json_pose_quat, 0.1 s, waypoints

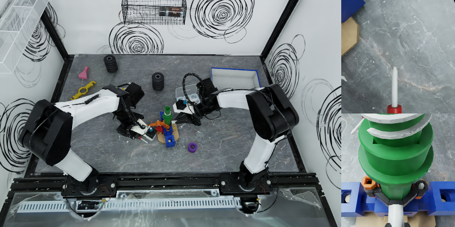R 255 -44 83, -13 81 -57, 99 16 0, 12. L 187 126 85, -14 -24 -96, -86 50 0, 11. Camera -196 20 860, 53 -4 -85, -3 -100 3
{"right": {"position": [0.255, -0.044, 0.083], "rotation": [0.354, -0.573, -0.674, -0.303], "gripper": 0.012}, "left": {"position": [0.187, 0.126, 0.085], "rotation": [0.121, 0.494, -0.859, 0.068], "gripper": 0.011}}

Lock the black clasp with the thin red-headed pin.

{"right": {"position": [0.255, -0.045, 0.083], "rotation": [0.352, -0.574, -0.674, -0.303], "gripper": 0.001}, "left": {"position": [0.187, 0.118, 0.105], "rotation": [0.024, 0.456, -0.890, 0.004], "gripper": 0.000}}
